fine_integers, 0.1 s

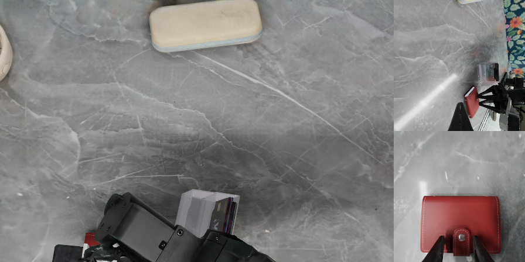R 223 96 37, 6 52 -85, 99 -14 -2, 37. L 415 255 127, 5 -79 -62, -32 -59 74, 0. Camera 156 1 752, 34 -2 -94, -6 -100 0
22346,9590,3740,-20482,-17747,-5662,3667,41517,25479,12678,22178,-3448,2308,0

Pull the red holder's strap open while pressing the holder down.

22703,10051,3245,-20328,-17673,-6023,3601,41514,25486,12668,22184,-3450,2304,0
